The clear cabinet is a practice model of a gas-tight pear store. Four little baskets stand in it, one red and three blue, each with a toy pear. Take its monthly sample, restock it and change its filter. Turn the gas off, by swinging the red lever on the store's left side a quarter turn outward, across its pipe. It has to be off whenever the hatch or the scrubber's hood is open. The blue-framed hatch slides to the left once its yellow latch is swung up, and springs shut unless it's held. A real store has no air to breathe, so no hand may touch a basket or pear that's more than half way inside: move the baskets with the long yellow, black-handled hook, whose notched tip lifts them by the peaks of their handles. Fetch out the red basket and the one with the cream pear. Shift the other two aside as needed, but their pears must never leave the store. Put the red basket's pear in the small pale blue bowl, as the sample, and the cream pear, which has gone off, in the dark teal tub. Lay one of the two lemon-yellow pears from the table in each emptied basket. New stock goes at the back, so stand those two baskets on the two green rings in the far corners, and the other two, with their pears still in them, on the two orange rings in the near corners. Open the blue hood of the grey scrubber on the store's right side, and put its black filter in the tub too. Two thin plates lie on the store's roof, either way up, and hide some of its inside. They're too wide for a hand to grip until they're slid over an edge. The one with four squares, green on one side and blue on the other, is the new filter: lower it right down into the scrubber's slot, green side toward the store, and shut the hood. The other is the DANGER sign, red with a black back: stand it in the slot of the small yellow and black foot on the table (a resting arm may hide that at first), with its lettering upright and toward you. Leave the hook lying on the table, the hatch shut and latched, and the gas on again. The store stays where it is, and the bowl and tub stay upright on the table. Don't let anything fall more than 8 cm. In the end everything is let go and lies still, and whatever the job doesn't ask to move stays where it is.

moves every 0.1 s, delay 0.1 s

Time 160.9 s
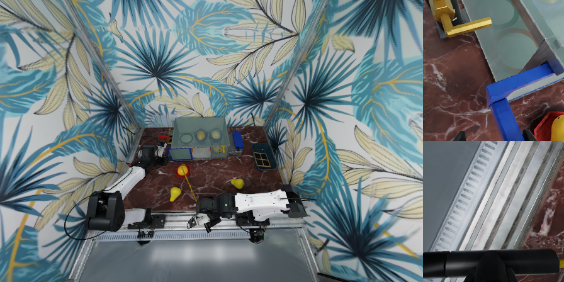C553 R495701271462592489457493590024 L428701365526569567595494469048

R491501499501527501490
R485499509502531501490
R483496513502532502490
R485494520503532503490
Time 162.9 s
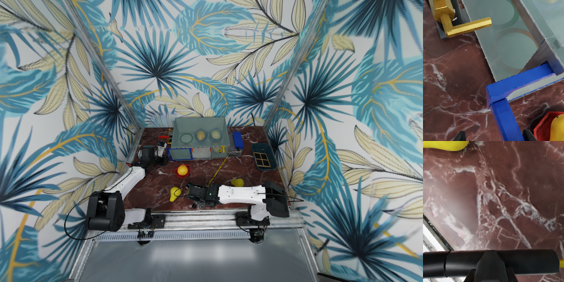C553 R488710301474593526557493582024 L428701365526569567595494469048

R496520507504502503490
R496517505503501503490
R497516504502501502490
R499518502501500501490
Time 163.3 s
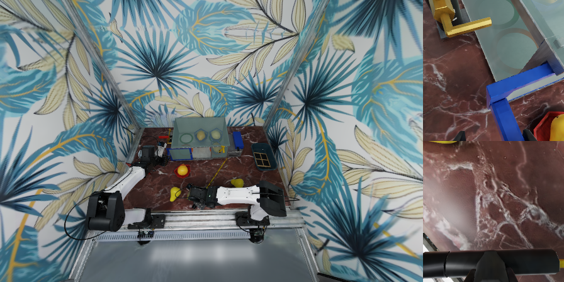C553 R487715302472592526558495581024 L428701365526569567595494469048

R501518501
R502516501
R501515501502499500490
R501515501
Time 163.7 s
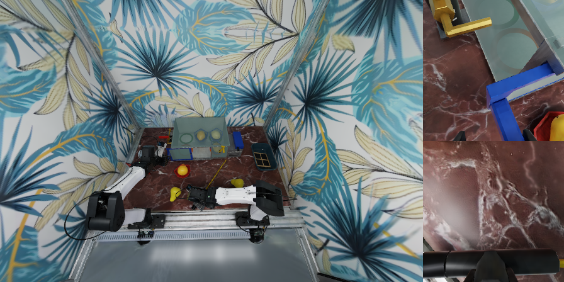C553 R486719301471593524557496582024 L428701365526569567595494469048

R502514500501499500490
R503512501
R503510502
R504508503
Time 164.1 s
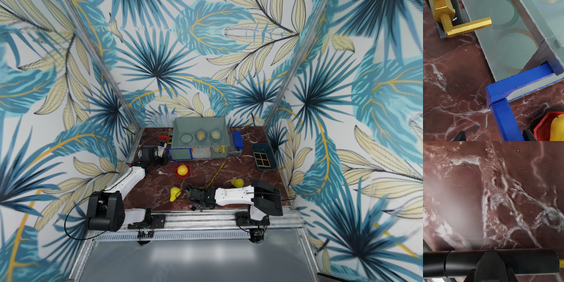C553 R485721300470593523557498582024 L428701365526569567595494469048

R504508503503500498490
R505508503503500498490
R506508503503500498490
R505507503503500498490
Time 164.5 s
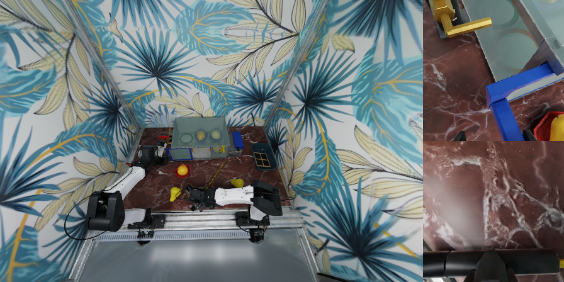C553 R485722300470593522557499582024 L428701365526569567595494469048

R505507503503500498490
R505507503503500498490
R505507503503500498490
R505507503503500498490
R505506503503500499490
R504504503
R502501502
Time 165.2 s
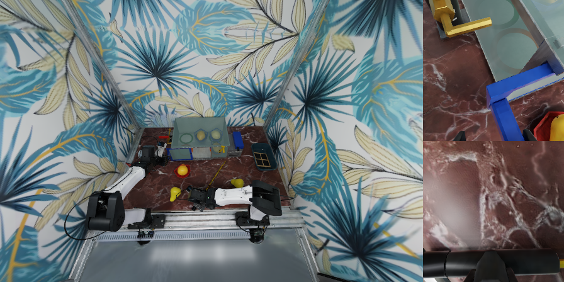C553 R486723301471593524557497582024 L428701365526569567595494469048

hold
hold
hold
hold
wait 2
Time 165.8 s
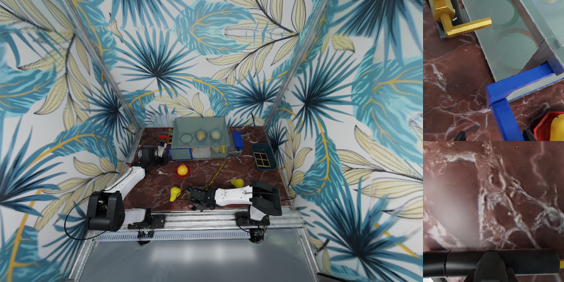C553 R486723301470592524557497582024 L428701365526569567595494469048

R502500501
R502500501
R502500501
R502500500501500499526
R502500500501500499526
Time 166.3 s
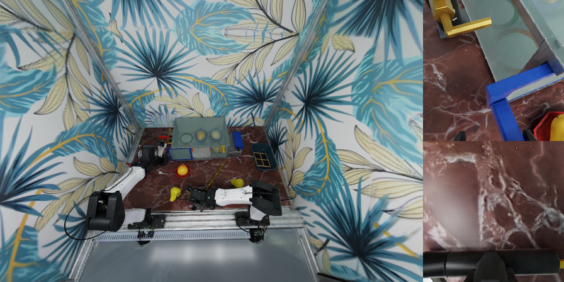C553 R486723301470592524557497582025 L428701365526569567595494469048

R502500501500500499521
hold
hold
R501500498
R501500498
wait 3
R499500496498498500500
R497501493496496501500
R496501492495495502500
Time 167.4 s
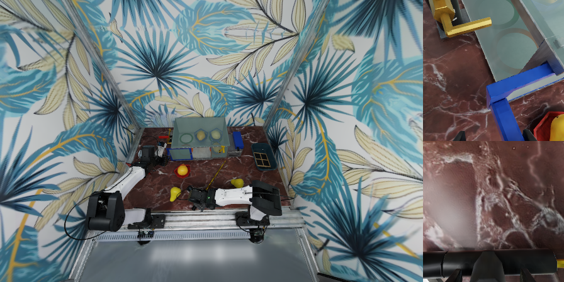C553 R486723301470592525556496582049 L428701365526569567595494469048

R496501493496496502500
R497501496497498501500
R498500497
R498500498
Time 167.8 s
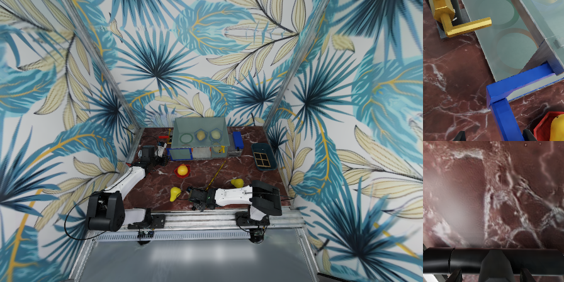C553 R486724300469593522554498584049 L428701365526569567595494469048

R498500498
R498500499
R498500499
R498500499
R498500499
R498500499
R498500499
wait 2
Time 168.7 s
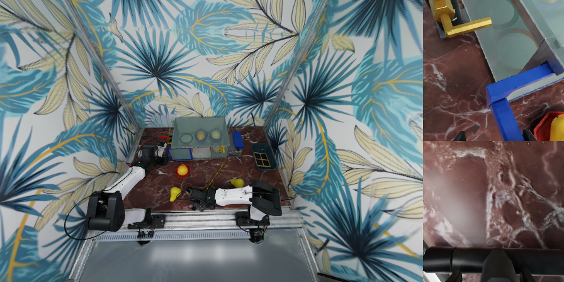C553 R486724299469593520554499584049 L428701365526569567595494469048

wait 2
R499499503
R500499506500501501500
R499499505
R499499503
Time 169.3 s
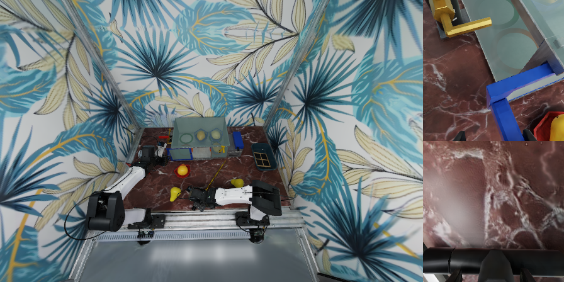C553 R486724300469593520554500584049 L428701365526569567595494469048

hold
hold
hold
R499500500500500500460
R500500500500500500460
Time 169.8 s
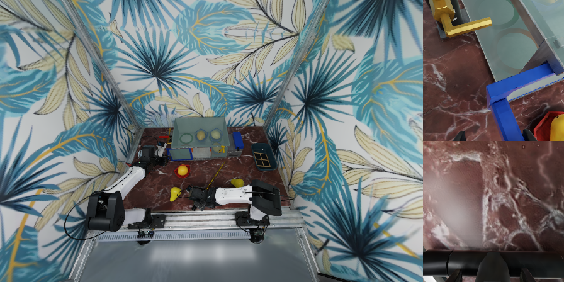C553 R486724301468593520554500584039 L428701365526569567595494469048

R500500500500500500471
R500500500500500500477
R500500500500500500476
R500500500500500500476
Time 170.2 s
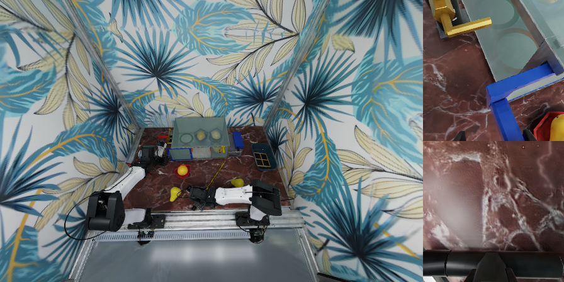C553 R485724301468593520554500584024 L428701365526569567595494469048

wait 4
R501475500501501500490
R502451501503502501490
R502435501503502502490
R502428502504502503490
R501444496502500498490
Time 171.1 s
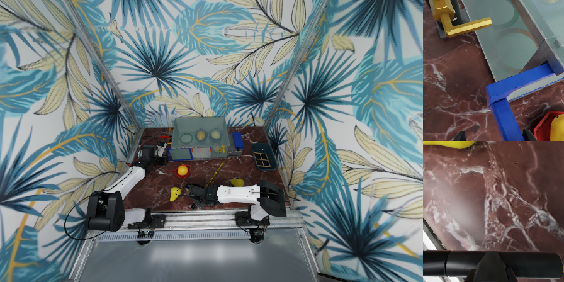C553 R485712301467592521555500584024 L428701365526569567595494469048

R500463490501498493490
R490482482500494493490
R481493477500491495490
R484499481500492496490
